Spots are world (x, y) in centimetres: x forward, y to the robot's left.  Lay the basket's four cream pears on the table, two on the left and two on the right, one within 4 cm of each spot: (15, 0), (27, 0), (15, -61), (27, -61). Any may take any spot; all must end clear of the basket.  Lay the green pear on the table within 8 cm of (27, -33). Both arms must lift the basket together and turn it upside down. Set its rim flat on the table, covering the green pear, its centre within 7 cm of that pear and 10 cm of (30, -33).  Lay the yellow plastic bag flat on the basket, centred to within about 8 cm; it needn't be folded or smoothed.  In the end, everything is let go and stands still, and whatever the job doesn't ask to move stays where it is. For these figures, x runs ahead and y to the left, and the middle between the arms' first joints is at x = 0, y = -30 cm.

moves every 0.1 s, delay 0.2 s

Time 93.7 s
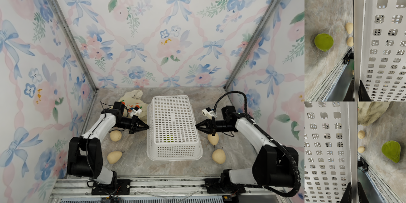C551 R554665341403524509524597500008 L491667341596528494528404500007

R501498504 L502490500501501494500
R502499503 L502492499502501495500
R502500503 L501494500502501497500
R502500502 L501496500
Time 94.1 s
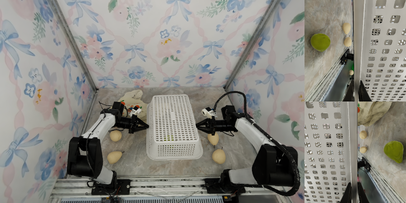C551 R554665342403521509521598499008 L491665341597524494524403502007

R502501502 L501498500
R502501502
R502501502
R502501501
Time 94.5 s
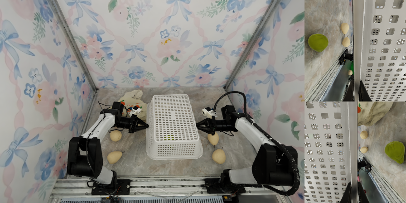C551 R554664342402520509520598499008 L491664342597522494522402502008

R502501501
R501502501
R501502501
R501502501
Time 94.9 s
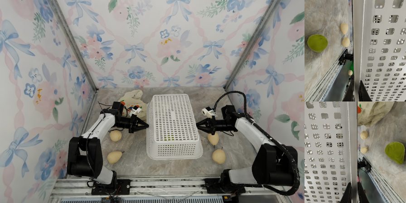C551 R554664342402520509520598500008 L491664342598521494521402500008

R501516498500500495500 L500514498501499503500
R501530496499499493500 L500528495501499506500
R501549493498498489500 L500546492501498510500
R501564490497496486500 L500559490500496515500
R501571488498495484500 L500565491502495518500
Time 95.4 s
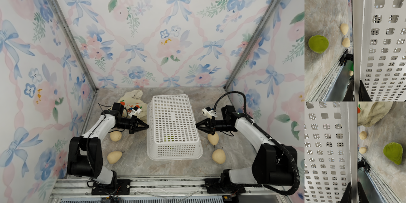C551 R554668342403522508522598500008 L491669341598521495521402500008

R500572487499493482500 L499565495505494520500
R499569487501493482500 L498561501507493520500
R499567488501492481500 L497560506508493520500
R499562489501493481500 L496557510508493521500
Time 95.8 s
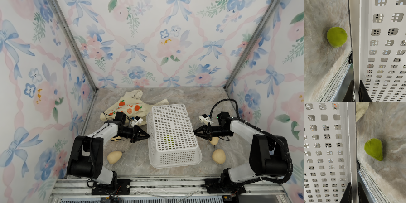C551 R555686340405532505532595497008 L492686334595530494530405504008

R498557490500494481500 L496555514507494521500
R498548489500495482500 L496547515506494520500
R497541488498496483500 L495541514505494520500
R497536487497496484514 L495535513505494519514
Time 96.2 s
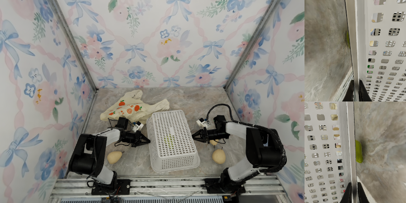C551 R556699341409542504542591500008 L493698334592539496539408502008

R496534486496497485500 L495534512505495519500
R495532485496497486496 L494534511503495518500
R494528486498496488490 L493534509501494518490
R492519488499495493500 L493528508500494515495
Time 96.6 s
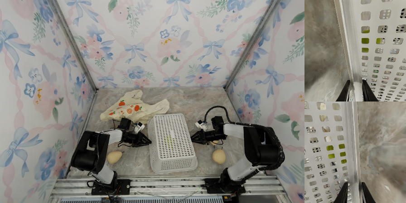C551 R557708341417556504556583498014 L493705335587550498550413498020

R491512488500495497500 L494521507500495512493
R491508487500494499500 L494516507500494509500
R491506486501494499500 L494514507500494508500
R491505486500494499500 L494513507500494508500
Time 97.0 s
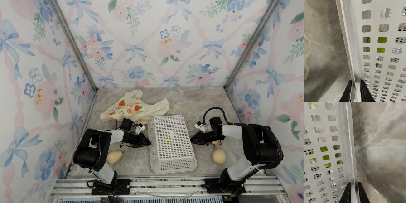C551 R557712341420560504560580496010 L493709335584555498555416498013

R491505486500494499500 L494513506499494508500
R493503488500495500500 L495511505499495507500
R495500493501496501500 L496509503499496505500
R497498497502498502500 L498506502499498503500
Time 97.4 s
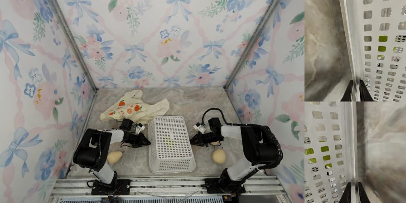C551 R556713339421562501562579497010 L492710336582558501558418498011

R498498499 L499504500
R498498499
R498497501
R498496502
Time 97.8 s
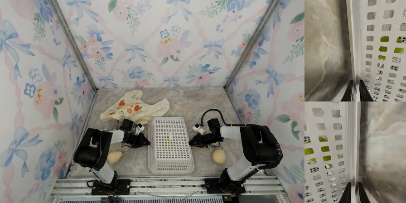C551 R556714337422562500562578499010 L491712337580561502561420501011

R499496502
R499496501
R499497501
R499497501
R499497501
R499497501
R499497501
R500497501500500499500 L498498501501500502500
R502498501500500497500 L497499501501500504500
R505498500500500493506 L494498501501500507505
R508500500499500488506 L492496501501500511505
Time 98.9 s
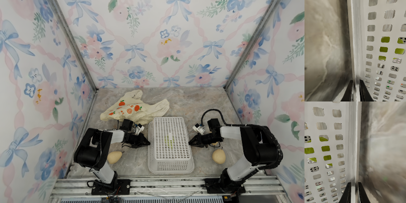C551 R555713337421562500562579500010 L491713337579561502561421501011

R513501500498501484500 L489494502502500514500
R518504502498501480500 L487494501502500515500
R524506502497502476500 L483494500501500517500
R529509501497503472500 L479496499500499520500
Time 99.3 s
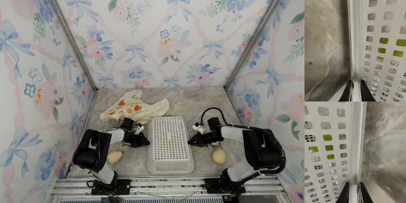C551 R554709337422562500562578503016 L490711337574567502567426500015

R530498501497504473500 L478487497499498518500
R529487500497504474500 L480476496499498516500
R531468499496504474509 L479460494499498516509
R532454496495505474509 L478449492497498517509
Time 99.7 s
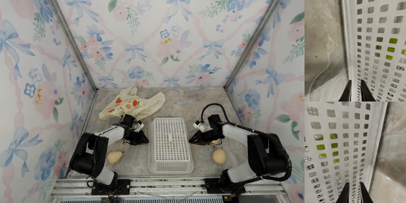C551 R556703338428569501569572505016 L488705339567574503574433499015

R540446498497507473513 L480442496499501518514
R547446498498510473509 L481442498500504520510
R562455507504514473516 L490459511505511521520
R574465516510518473512 L497475523509516522515
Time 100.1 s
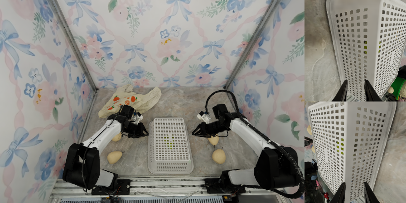C551 R559680342434575508575565510032 L488683343561579508579439493032

R583473526516519472518 L505497538512520523524
R585476533520518471512 L509509548516522523516
R586475539523517469517 L512509556521523522525
R588473544525516467512 L514506561524524521517
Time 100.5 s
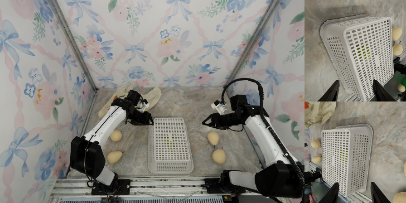C551 R576664349445577533583555509055 L495674355552585509582452469062

R589469548526516465518 L516507566526524520521
R591465550527516464512 L517512568526524520512
R590466550525516464516 L513523563522521519508
R589468550523517464510 L511531560520519518500
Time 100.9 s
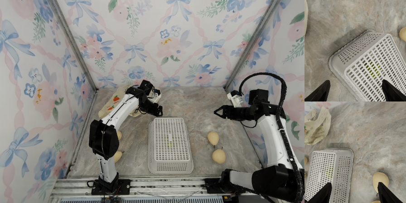C551 R592654360461573556591539513074 L504673373547587517576471442086

R580475543517516468510 L505531548516514516500
R572479536513516472505 L501526539513511514500
R558486524508516478500 L495516525509506511500
R547493516504515483500 L491507517507502509500
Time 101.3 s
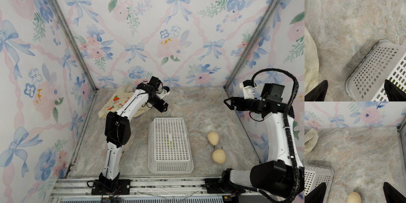C551 R607644372478563575597516516089 L512681389542588523564490424091

R539499510501515487500 L488505510505499507500
R538501508499515489500 L488505508503498507500
R537503506498516489500 L488505508503498506500
R537504506498516490500 L487505507502497507500
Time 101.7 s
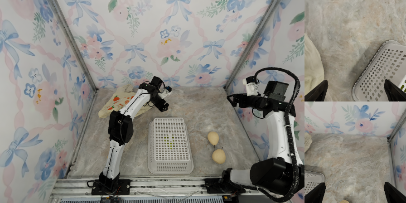C551 R611641376482558579598508517090 L513683393541588526560495420091

R534504505498515490500 L489505506502497506500
R528503503498513492500 L491505504501498504500
R522502500497511493500 L494505502500499503500
R517501499498509495500 L496504500
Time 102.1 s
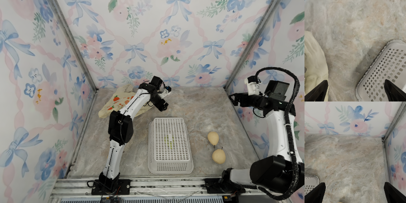C551 R616642378489559580599503511090 L511683394536589529561500421091

R513502498498507496500 L499504499
R509504498498505498500 L499503498
R505504498498503499500 L500503498
R502503499 L500502498
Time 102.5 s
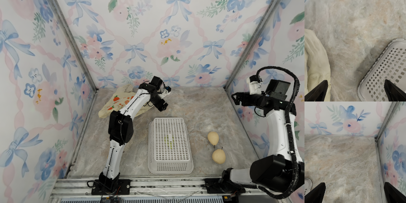C551 R619641378496559580600499505090 L511683394535589529561502421091

R500502499 L500501498
R499502499 L500501498
R498502499
R498502499
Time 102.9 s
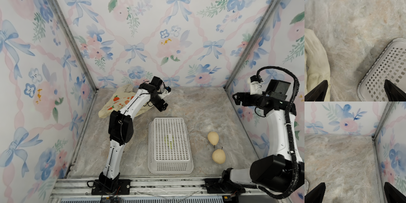C551 R621641377499560580600498503090 L511684394535589529561501421091

R498502499
R498502499
R498502499
R498502499
R498501500
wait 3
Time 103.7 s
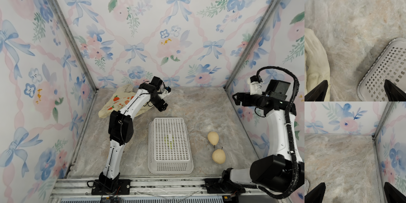C551 R621642377499561580600498503090 L511684394535589528561501421091

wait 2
L492501508502497496500
L484503516505494493500
L471502530510490488500
L463488544517487484500
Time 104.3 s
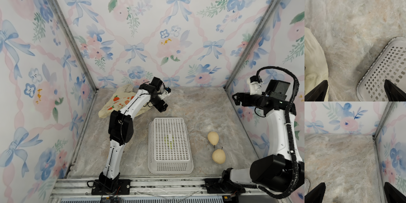C551 R621642377498561579600499503090 L509689393535590525562498421091

L463472554524486480500
L467464558528487479500
L477463552526490482500
L484465545524492484500
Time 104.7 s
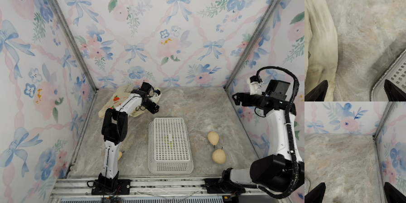C551 R620642377498561579600499503090 L496697400539586534571496429091

L494465533519495489500
L500467522515498492500
L502466516512499494500
L501468512510499495500
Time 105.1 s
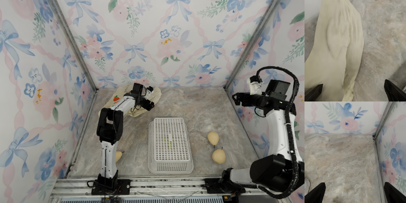C551 R620642377498561579600499503090 L490696410544575549576498435091

L500471510508498496500
L499472509508498497500
L498474508507498497500
L498480506505499498500
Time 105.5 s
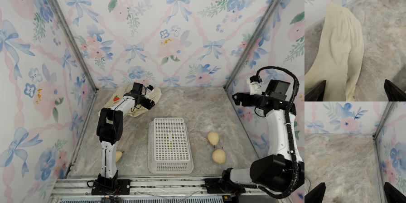C551 R620642377498561579600499503090 L491693411546573551576498434091

L498489504503499499500
L499499502
L500503501
L500503500
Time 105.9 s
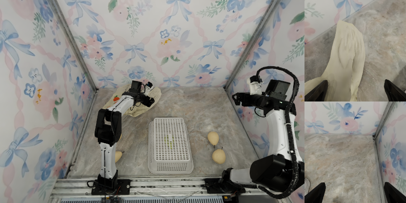C551 R620642377498561580600499503090 L490688413547569556576500435091

L500503500
L500503500
L500503500
L500503500
L500503500
L500502500
L500503500
L507510510
L514518519
L524530533499499500500
L530543538498498501500
L533550538497497501500
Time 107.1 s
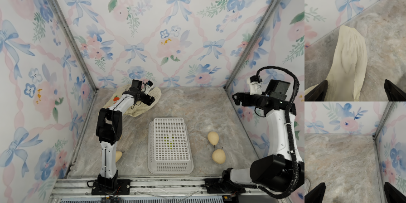C551 R620642377498561580600499503090 L492688419547567557577501436091

L533550534497498501500
L526546526498498501500
L519544520498498501500
L512539510497498502500
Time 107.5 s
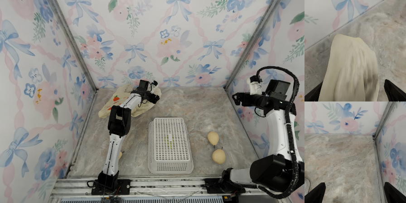C551 R620642377498561580600499503090 L501701431547567557577501436091

L508533506497498502500
L507528502
L507526501
L507521500
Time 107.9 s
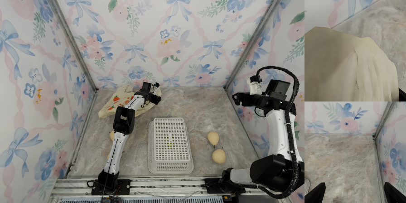C551 R620642377498561580600499503090 L504710435546568557578500438091

L506519499
L506515499
L506512499
L506512499
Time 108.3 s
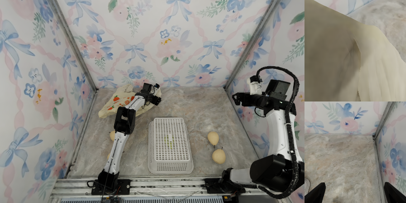C551 R620642377498561580600499503090 L504713435545569557579500438091

L506512499
L505511499
L503509499
L501504500
L499502500
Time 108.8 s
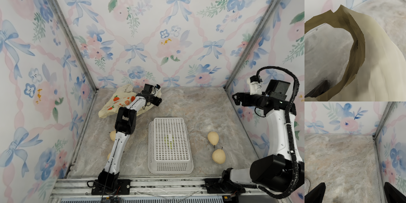C551 R620642377498561580600499503090 L506715435545569557578500438091

L499502499
L499502499
L499502499
L499502499
L499502499
L499502499
L499502499
L499502499
L499502499
L499504499500500500490
L500507499500500500490
L500508499500500500486
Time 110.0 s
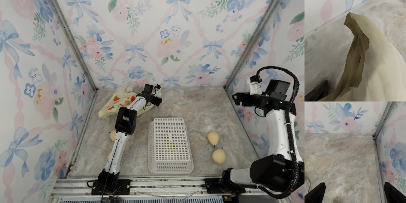C551 R620642377498561580600499503090 L506715435545569557578500438087

L500509499499500500492
L499508498499500500487
L499506498499501500491
L499508497499501501484
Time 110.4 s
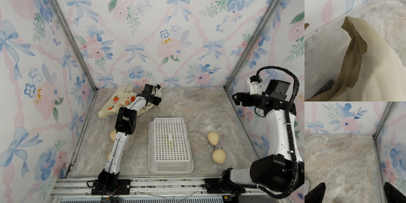C551 R620642377498561580600499503090 L506715436545568558579500438074

L499509497499501501486
L500507496498501501477
L499507496498501500479
L497497492496500501492
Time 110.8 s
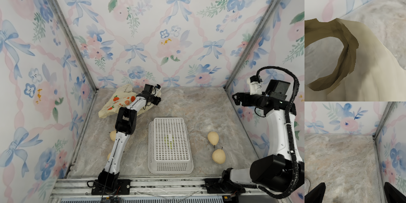C551 R620642377498561580600499503091 L506714437546566559578501438054

L496484490496500501500
L492462484496500501500
L486441477496500501500
L480417471
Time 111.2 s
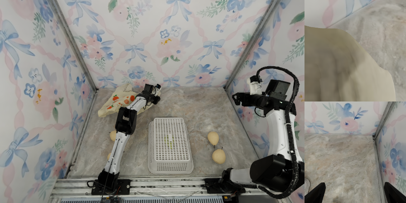C551 R620642377498561580600499503091 L506714436545568558578501438046

L476395471
L474389473504501499500
L472396472504501499500
L475422473
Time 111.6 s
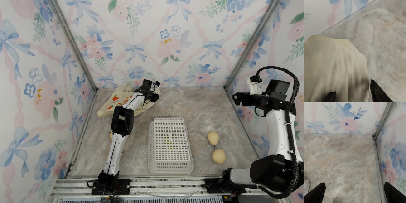C551 R620642377498561580600499503091 L502692428544570556579500438046

L481442474
L488461481
L492470486
L494472490502502498500
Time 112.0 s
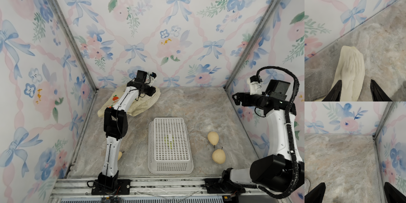C551 R620642377498561580600499503091 L496677423543570557579500439046

L495470493503502498500
L496468495504502498500
L495468495505502498500
L496469497505501498500
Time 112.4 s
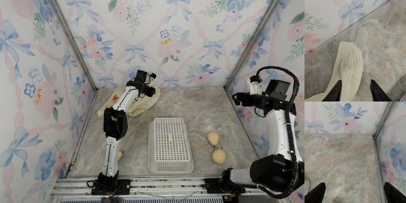C551 R620642377498561580600499503091 L496678421543573553579499438046

L498475498505501498500
L500488499
hold
L501508501
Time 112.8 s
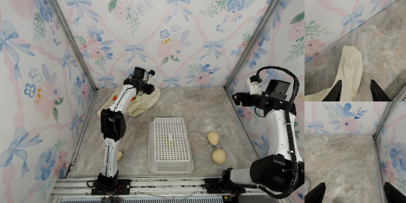C551 R620642377498561580600499503091 L494668420545568557578500438046

L501509501
L501509501
L501508501
L501508501
L501508501
L501508501
L500508501
L501508501
L501507501
L500505502
L500504501
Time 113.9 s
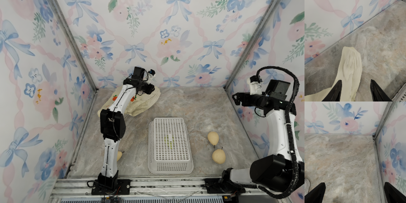C551 R620642377498561580600499503091 L495669420545569557578500437046

hold
hold
hold
hold
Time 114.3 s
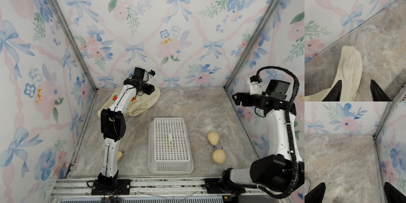C551 R620642377498561580600499503091 L495670420545569556578500437046

L503511505500500500508
L505523509500499500508
L509542517500499500521
L513558521499499500517
L515563525500499500522
